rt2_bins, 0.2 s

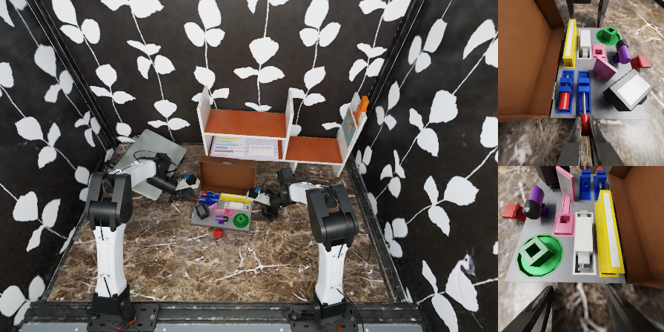R 370 -102 16, 7 72 -70, 100 -10 0, 70. L 409 143 36, -9 -76 -64, -100 9 3, 12. Camera -131 -64 882, 65 -1 -76, 0 -100 2

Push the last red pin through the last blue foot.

0 128 128 128 128 128 128 68 128 124 128 127 126 124 255
